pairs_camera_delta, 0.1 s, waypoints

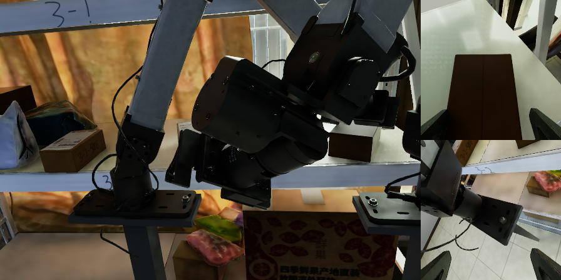R -14 62 430, -56 36 75, 83 33 46, 92. L 331 -39 671, 48 38 79, 82 13 -56, 91. Camera 296, -8 -93 -35

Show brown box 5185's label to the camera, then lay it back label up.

R: position x=+0 y=+0 z=+0 rotation rx=+0.0 ry=+0.3 rz=+0.1 grip=+1 | L: position x=-5 y=-2 z=+1 rotation rx=-1.0 ry=+0.1 rz=+0.0 grip=+1
